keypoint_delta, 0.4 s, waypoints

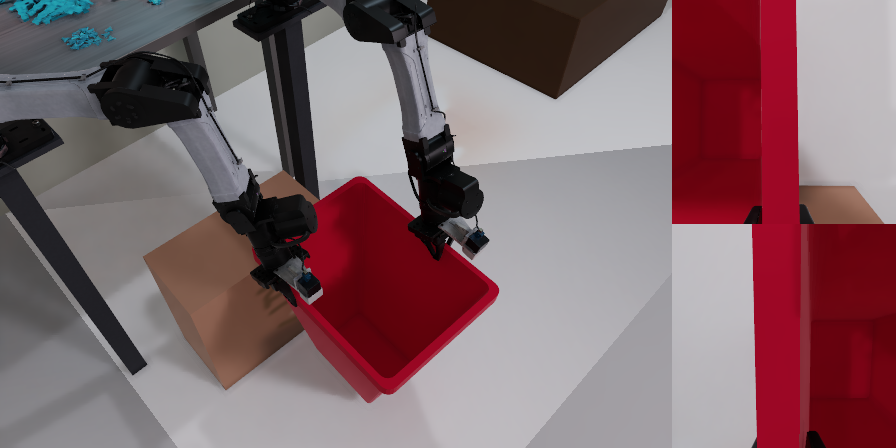R 169 934 701, 14 97 -21, -75 -3 -66, 21. L -119 922 592, 30 91 -29, -76 5 -65, 18. Camera 604, -4 77 64, 100 5 0

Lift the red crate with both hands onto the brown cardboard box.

R507443482497494477528496505 L514447489520491498493493473
